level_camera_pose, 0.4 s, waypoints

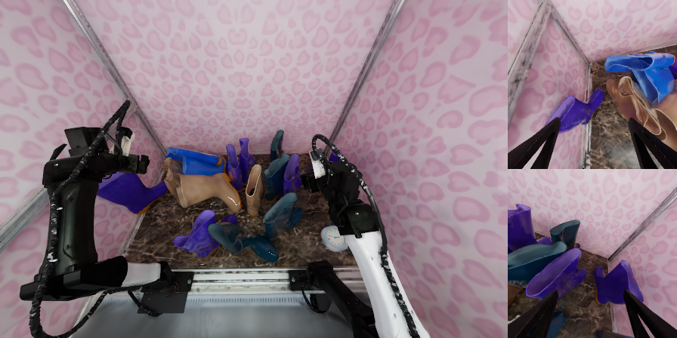R 230 445 365, 4 38 92, 92 -37 11, 93. L -467 425 399, -22 66 72, 96 29 3, 93. Camera 799, -1 77 64, 100 1 0
R557611341504538592592463511093 L383606350478566572596529503093

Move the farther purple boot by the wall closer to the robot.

R547615329489566575541435564093 L358620354477587543581542460093
